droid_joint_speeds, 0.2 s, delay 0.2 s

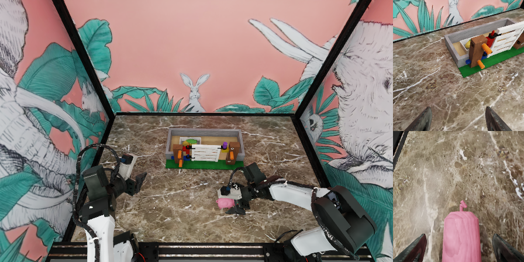R joints 31 85 36 -19 -38 -56, 188 -72 41, -7 69 -72, 100 8 -3, 82. L joints 18 41 34 -32 39 28, 253 290 195, 79 -37 -49, -42 -91 0, 64. Camera -106 61 884, 64 0 -77, 1 -100 1

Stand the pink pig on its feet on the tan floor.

[0.00, -0.01, 0.01, -0.01, 0.00, 0.00, 0.11, 0.00, 0.00, 0.00, 0.00, 0.00, 0.00, 0.28]
